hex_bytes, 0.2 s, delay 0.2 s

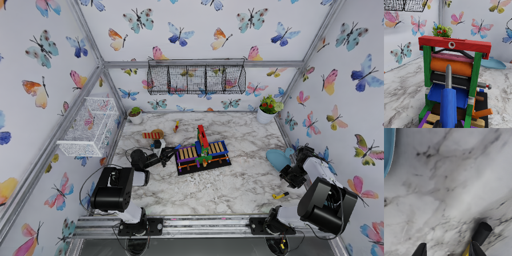R 483 823 308, 3 100 2, 60 0 -80, 38. L -85 700 427, 89 -2 46, 46 -6 -89, 12. Camera 881, 0 78 63, 100 0 0

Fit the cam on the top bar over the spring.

7DB8897B083C76591598B800800800800800800FFF
